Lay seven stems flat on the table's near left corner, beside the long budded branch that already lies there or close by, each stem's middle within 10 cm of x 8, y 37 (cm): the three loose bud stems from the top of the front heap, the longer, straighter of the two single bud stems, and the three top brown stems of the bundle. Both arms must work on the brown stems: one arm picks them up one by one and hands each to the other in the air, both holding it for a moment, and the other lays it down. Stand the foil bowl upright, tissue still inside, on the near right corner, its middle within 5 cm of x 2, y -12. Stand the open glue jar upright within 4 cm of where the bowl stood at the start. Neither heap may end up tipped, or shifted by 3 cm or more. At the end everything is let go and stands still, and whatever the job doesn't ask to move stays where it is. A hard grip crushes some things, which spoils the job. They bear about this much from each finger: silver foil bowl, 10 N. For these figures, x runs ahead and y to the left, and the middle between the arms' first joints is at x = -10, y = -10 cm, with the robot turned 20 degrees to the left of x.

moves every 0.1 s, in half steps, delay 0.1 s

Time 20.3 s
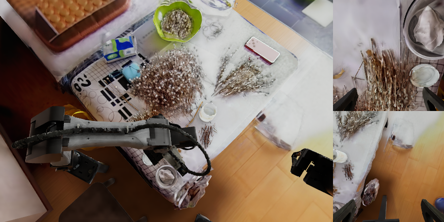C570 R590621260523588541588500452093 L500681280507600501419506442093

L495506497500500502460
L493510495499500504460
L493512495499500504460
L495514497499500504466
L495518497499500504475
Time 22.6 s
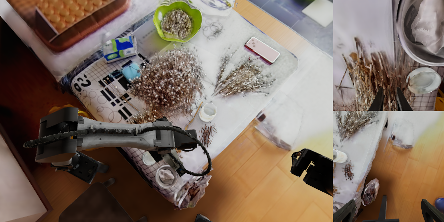C570 R590621260523588541588500452093 L497688280498600500419499442020

L491540496498500513500
L491538496498500513500
L500500500500500500500
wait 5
L500504500500500500495
L500504500500500502495
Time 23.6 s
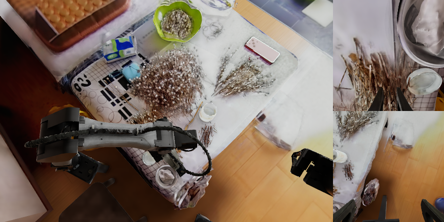C570 R590621260523588541588500452093 L497688280498600500419499441018

L498504498500500502494
L498504498500500502495
L497504496498500502495
L495504497498500502495
L495504497498500502495
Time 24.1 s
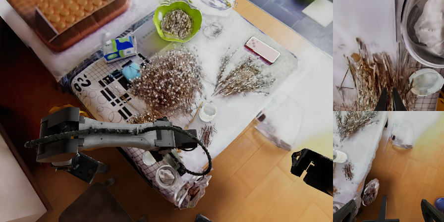C570 R590621260523588541588500452093 L498688280499600500419499441006

L495504497499500504495
L495506497
L493506497
L493506497
L493506497
L488482502499494504507
L483458509499486504500
L463454529499478504500
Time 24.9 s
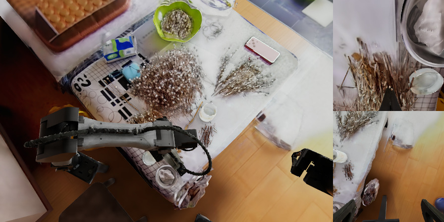C570 R590621260523588541588500452093 L497687281498600500420498440001

L450454548500472500500
L442462559500468498500
L453478541500478500500
L454492539500478500500
L453498543500478500500
